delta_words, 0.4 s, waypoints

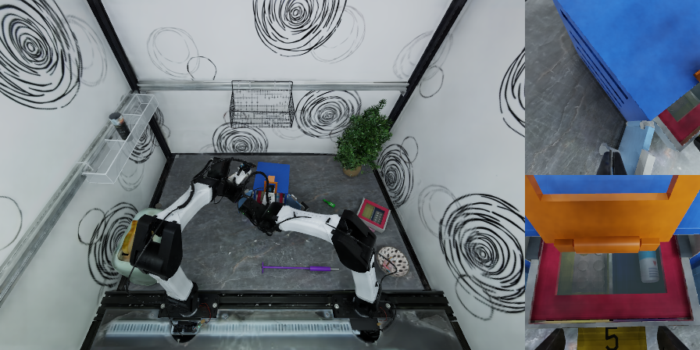R 29 787 464, 9 71 70, 99 1 -15, 69. L -82 739 530, 41 80 44, 75 -1 -67, 0. Camera 888, 0 77 64, 100 -1 0

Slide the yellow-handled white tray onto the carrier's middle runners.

R down 9 near 4 tipnear 1 ccw 1 tipright 1 open 1 L right 0
